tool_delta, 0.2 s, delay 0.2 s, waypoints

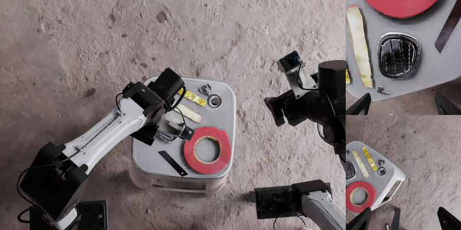R 259 833 218, -27 84 48, 87 0 49, 94. L -51 998 179, 4 100 1, -46 3 -89, 90. Camera 1065, 0 98 19, 100 0 0

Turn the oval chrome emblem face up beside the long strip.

R499500500501501500501 L426538420525521416502
